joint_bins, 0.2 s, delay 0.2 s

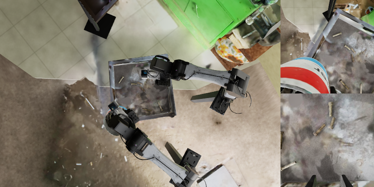R joints 12 101 76 -48 -16 -11, 369 -103 97, 22 33 -92, 46 -87 -20, 35. L joints -10 103 102 -58 14 10, 437 112 228, 46 -33 -83, -44 -89 11, 9. Camera 377 57 1426, 3 -5 -100, -87 -49 0

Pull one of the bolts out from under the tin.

138 144 150 114 139 160 95 127 128 128 128 128 128 0
